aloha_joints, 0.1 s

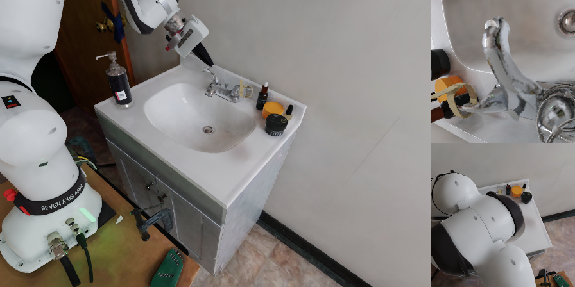R joints 4 33 20 -99 -64 107 -73, 653 70 104, 21 -71 -67, 18 70 -69, 4. Camera -39 -440 534, 58 38 -72, 59 -80 6
[0.068, 0.568, 0.347, -1.735, -1.123, 1.874, -1.278, 0.05]

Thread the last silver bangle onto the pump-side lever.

[0.070, 0.559, 0.352, -1.751, -1.130, 1.882, -1.278, 0.23]
